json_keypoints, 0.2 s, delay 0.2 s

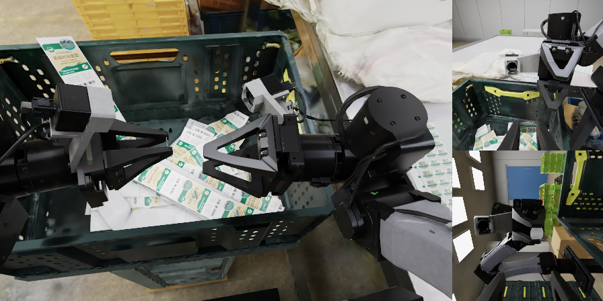R 221 -42 245, 11 99 1, 1 1 -100, 50. L 251 20 238, 13 -99 -10, -99 -14 2, 19. Camera 73 -9 588, 41 -13 -90, -15 -99 7
{"right": {"points": [207.3, -161.0, 244.7, 220.5, -42.0, 280.4, 221.3, -41.6, 210.6]}, "left": {"points": [234.5, 138.3, 250.9, 231.5, 17.4, 238.7, 269.7, 22.7, 238.1]}}

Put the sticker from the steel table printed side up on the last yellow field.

{"right": {"points": [199.9, -174.4, 246.5, 223.0, -56.6, 281.6, 221.8, -56.5, 211.2]}, "left": {"points": [259.0, 135.5, 223.7, 282.2, 26.3, 178.5, 301.3, 32.1, 178.7]}}
